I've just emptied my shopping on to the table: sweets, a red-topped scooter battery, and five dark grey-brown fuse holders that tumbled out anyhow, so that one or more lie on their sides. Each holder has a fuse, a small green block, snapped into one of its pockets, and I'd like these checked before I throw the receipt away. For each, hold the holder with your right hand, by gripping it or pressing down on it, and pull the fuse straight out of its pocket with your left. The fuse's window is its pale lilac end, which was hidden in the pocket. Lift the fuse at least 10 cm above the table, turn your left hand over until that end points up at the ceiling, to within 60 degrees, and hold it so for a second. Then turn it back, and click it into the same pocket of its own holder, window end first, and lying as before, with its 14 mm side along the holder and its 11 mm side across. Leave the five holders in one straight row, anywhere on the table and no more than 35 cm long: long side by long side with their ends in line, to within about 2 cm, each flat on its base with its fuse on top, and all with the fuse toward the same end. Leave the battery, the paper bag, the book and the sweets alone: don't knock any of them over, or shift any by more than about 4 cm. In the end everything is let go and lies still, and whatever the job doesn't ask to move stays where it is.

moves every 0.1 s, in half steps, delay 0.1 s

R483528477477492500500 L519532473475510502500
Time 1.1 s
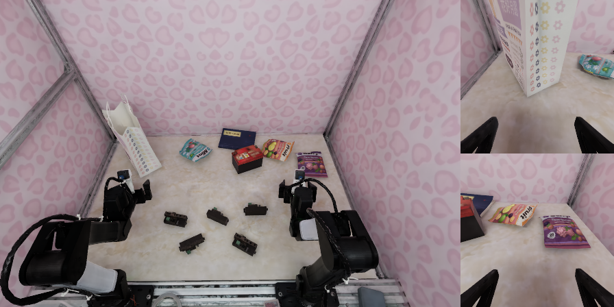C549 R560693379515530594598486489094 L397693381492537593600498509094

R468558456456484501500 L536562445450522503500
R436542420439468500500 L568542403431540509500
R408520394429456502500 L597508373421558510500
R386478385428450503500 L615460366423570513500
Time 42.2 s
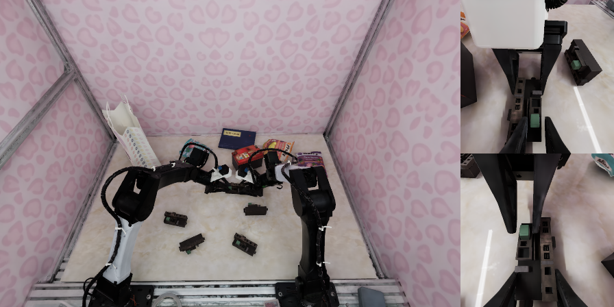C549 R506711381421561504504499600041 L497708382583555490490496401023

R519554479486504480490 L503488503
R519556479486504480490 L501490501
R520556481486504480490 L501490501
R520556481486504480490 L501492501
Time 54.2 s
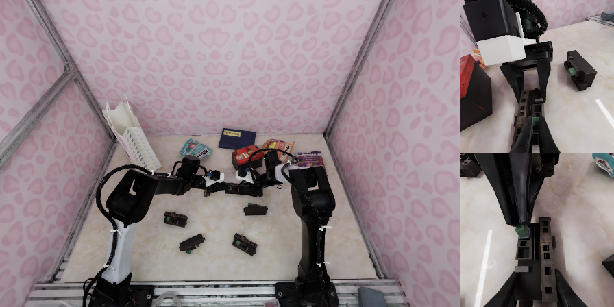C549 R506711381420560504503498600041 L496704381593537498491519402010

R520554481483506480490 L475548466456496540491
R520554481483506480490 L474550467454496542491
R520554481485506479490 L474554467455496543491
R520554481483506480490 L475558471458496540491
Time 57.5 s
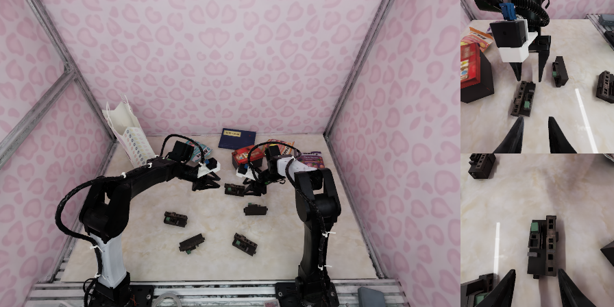C549 R511700375432573499504506600053 L486687374583555498498500400031

R572460391515478427507 L486496494497496503500
R571480387512480429505 L487492496
R544492419511486453500 L489490497
R519494454510490476500 L492484500
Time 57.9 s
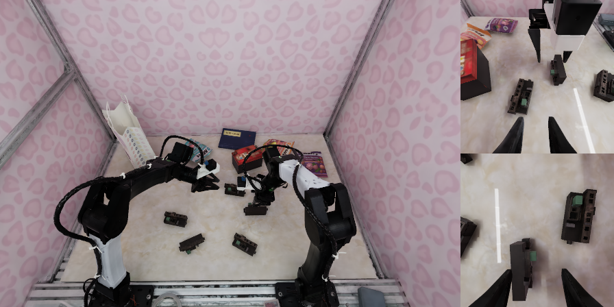C549 R519697357461592495495503600061 L486689374583556497499498400031

R506490486511494492500 L492484500
R499484501511496500500 L496486499
R493476510513498504500 L497492497
R490472513514498506500
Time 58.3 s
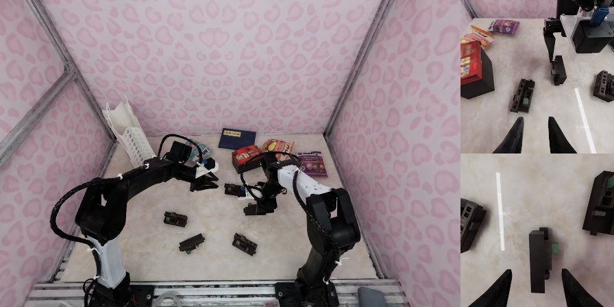C549 R520699353467594494494504600061 L485686374583556499500499400031

R490472513514498506500 L499504499
R490472513514498506500
R490474510511498506500
R493484507507498504500
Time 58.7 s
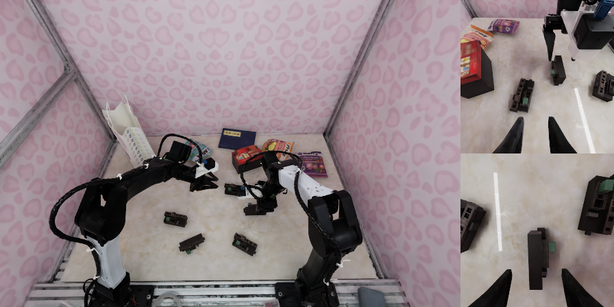C549 R520696354465594498493500600061 L485687374583556499500499400031

R494494506
R496498504
R496498504
R496498501
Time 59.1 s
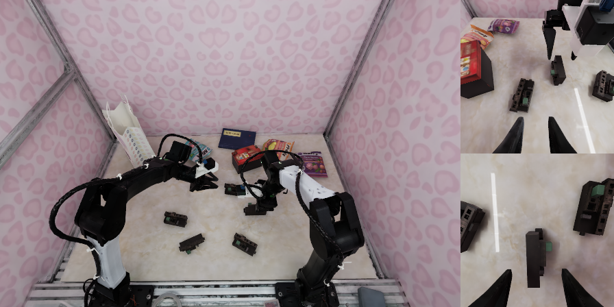C549 R520696354465594499493498600061 L485687374583556499500499400031

R496498501
R496498501
R496498501
hold
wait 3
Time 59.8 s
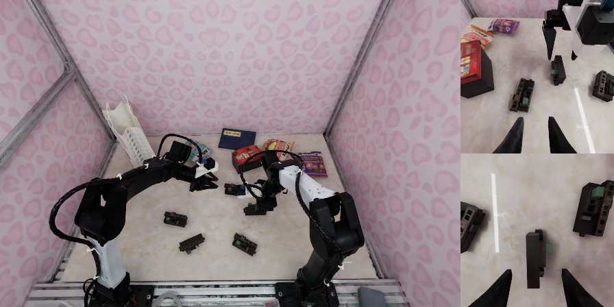C549 R519696354464593499492498600061 L484687374583556499500499400031

hold
hold
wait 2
R497514508504498501500
R493526518510498504500
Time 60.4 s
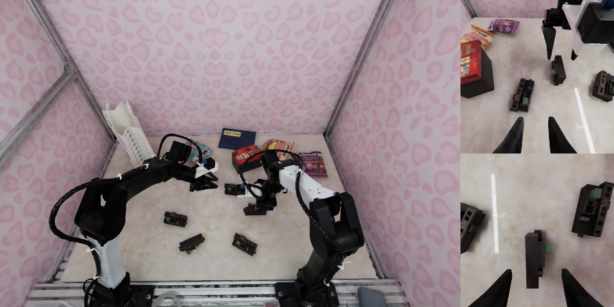C549 R519695356464593501492496600061 L484687374583556499500499400031

R496548513507498504500
R501572501
R507570487493500498500
R512556483490502496500
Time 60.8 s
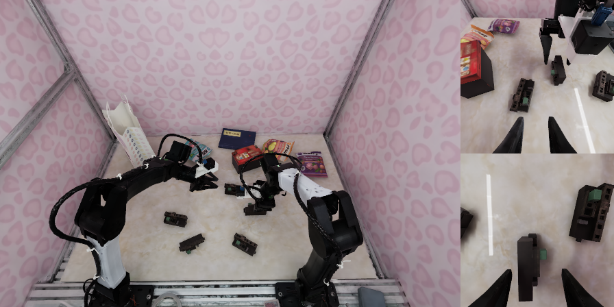C549 R518703356463593501491495600061 L484687374583556499500499400031

R510532487494502497500
R509522489
R509520489
R510516490
